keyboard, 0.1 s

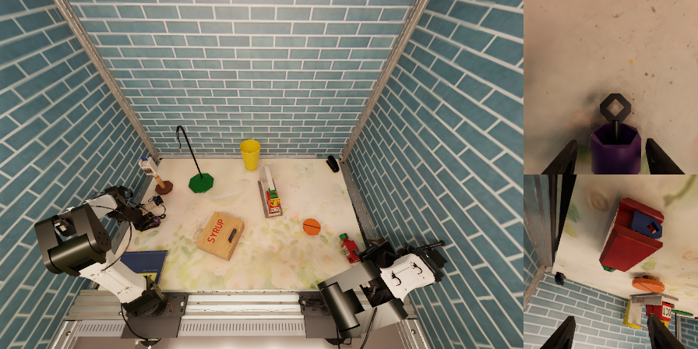R 382 686 223, -14 75 64, -85 24 -47, 68. L -492 773 369, 25 94 24, 68 0 -73, 63. Camera 801, 1 77 64, 100 -1 0

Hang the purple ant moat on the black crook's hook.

R> a4 r5 w4 i1 q3 l3 x1 L> x1
